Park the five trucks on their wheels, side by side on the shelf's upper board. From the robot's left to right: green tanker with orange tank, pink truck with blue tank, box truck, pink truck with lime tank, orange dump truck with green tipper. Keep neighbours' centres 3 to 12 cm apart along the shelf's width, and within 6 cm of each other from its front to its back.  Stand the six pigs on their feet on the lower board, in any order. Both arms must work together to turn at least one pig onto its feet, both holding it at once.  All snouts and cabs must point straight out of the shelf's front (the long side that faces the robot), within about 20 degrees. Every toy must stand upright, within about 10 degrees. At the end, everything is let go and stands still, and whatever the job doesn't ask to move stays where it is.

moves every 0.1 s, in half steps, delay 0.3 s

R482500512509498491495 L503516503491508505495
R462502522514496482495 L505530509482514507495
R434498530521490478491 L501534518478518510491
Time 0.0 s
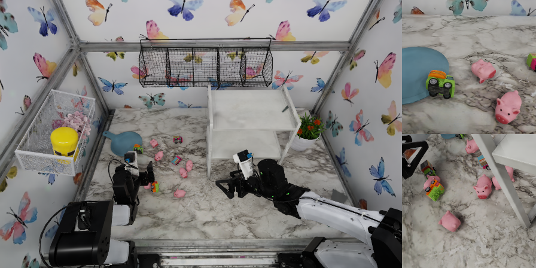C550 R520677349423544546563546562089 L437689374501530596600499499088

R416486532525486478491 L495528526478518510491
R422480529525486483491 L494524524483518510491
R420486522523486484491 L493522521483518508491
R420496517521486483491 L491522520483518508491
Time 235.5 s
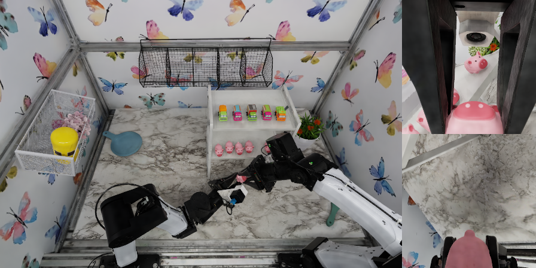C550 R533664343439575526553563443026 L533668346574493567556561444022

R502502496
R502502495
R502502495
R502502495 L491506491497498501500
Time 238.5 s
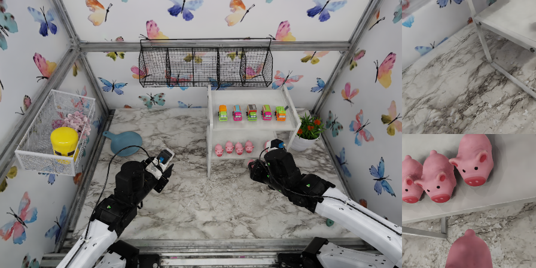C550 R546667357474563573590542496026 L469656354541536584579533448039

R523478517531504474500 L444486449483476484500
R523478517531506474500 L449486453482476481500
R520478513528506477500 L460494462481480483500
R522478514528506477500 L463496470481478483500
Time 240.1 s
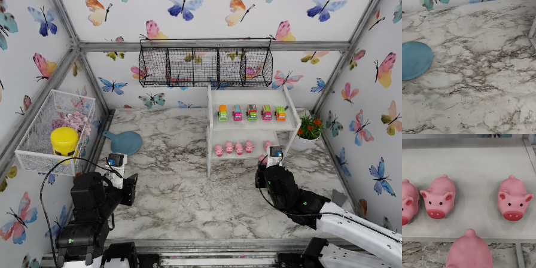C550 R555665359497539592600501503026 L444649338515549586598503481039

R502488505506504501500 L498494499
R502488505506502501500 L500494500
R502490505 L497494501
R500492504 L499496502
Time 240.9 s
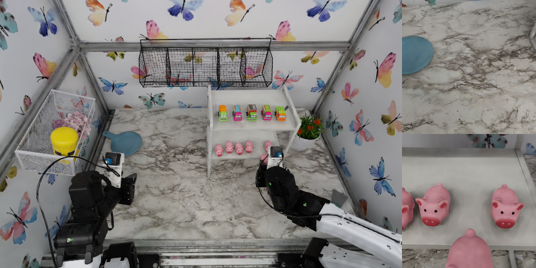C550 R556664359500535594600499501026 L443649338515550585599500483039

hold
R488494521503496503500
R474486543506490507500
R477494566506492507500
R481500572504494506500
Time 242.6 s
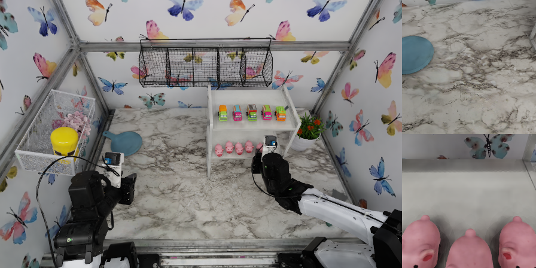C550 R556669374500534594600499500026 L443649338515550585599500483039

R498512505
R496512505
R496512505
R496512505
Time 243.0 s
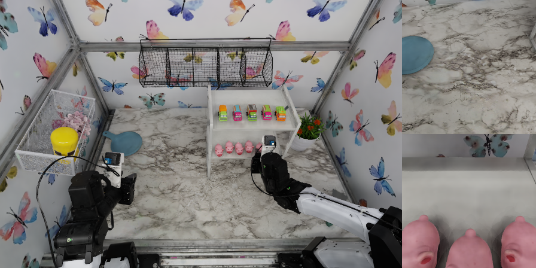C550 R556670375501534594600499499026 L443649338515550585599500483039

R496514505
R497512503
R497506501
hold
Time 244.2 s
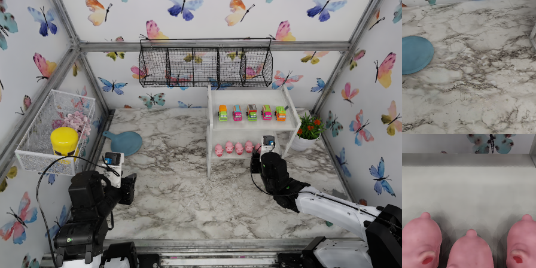C550 R555671376499535594600500501037 L443649338515550585599500483039

R505510494
R506510487
R506508481499504497500
R507502475
R509502465497504497500
R511498457495504496500
R511496450494506495500
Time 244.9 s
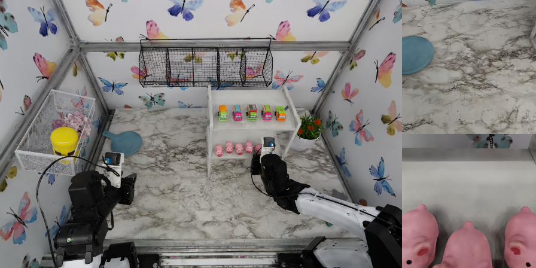C550 R556673375500535594600499500037 L443649338515550585599500483039

R508486442495506498500
R505482439496506498500
R507484444496506498500
R511478437498506499500
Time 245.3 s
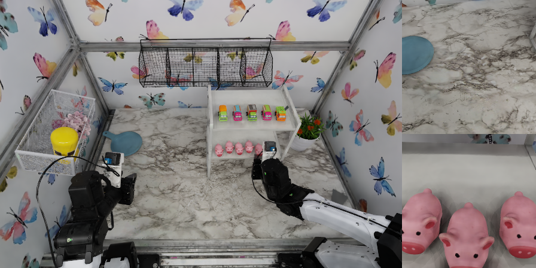C550 R556671369500536593600498501037 L443649338515550585599500483039

R513470427500504500500
R513472442
R519484467500508500500
R520498489497510497500
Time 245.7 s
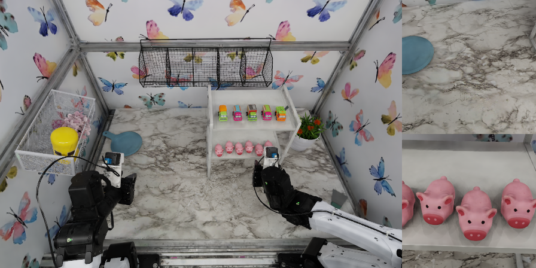C550 R554668360498536593600499503037 L443649338515550585599500483039

R515498496499508497500
R510494498500506500500
R507492499
R507492499
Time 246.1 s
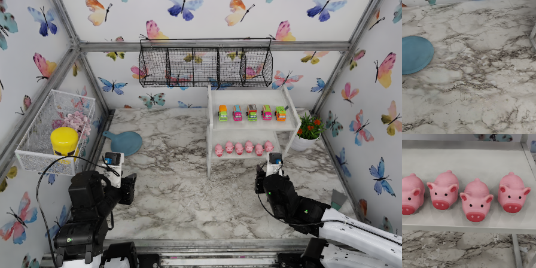C550 R555666355497535594600499503037 L443649338515550585599500483039

R504490500
R502488501
R499488502
R497490501
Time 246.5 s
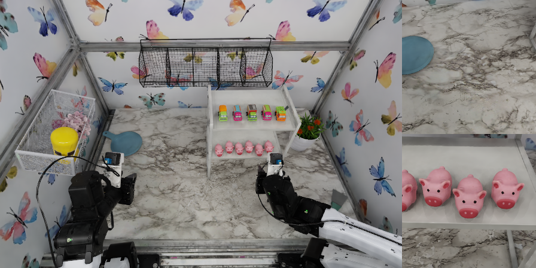C550 R556666354500536593600498501037 L443649338515550585599500483039

R498494499
hold
hold
hold
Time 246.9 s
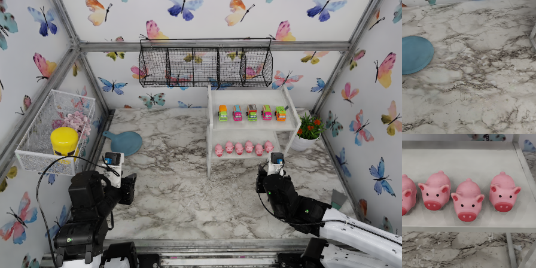C550 R556665355500535594600499500037 L443649338515550585599500483039

hold
hold
hold
hold
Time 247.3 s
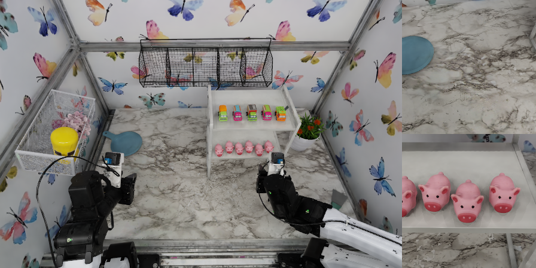C550 R556665354500535594600499500037 L443649338515550585599500483039

hold
hold
hold
hold
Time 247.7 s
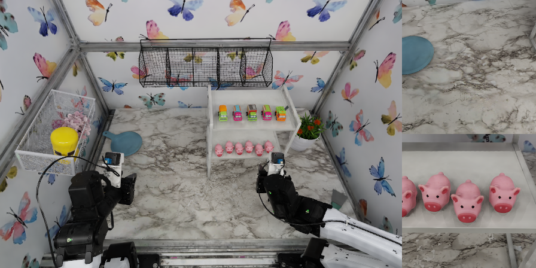C550 R556665354500535594600499500037 L443649338515550585599500483039

hold
hold
hold
hold
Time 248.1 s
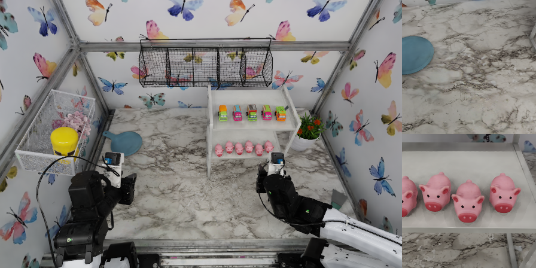C550 R556665354500535594600499500037 L443649338515550585599500483039

done
